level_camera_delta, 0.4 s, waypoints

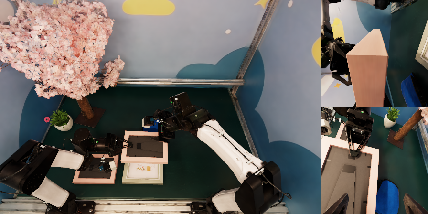R -29 624 396, -75 63 18, -4 -32 95, 83. L -134 691 353, 100 0 -1, 0 100 0, 18. Camera 868, 0 77 64, 100 0 0

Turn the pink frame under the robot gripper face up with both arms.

R532497492545493509501 L489502498499501501482
